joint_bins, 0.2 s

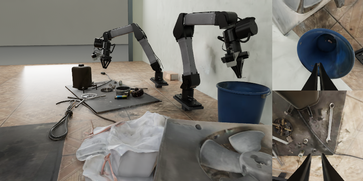R joints -25 119 105 -68 -6 -43, 399 -412 143, 16 5 -99, 32 -95 0, 28. L joints 111 72 72 -69 -1 69, -105 498 234, -15 30 -94, 65 -69 -32, 6. Camera 506 1255 410, -20 -94 -27, -98 21 0

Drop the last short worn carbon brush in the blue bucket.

128 128 128 128 128 128 80 128 128 128 128 128 128 6
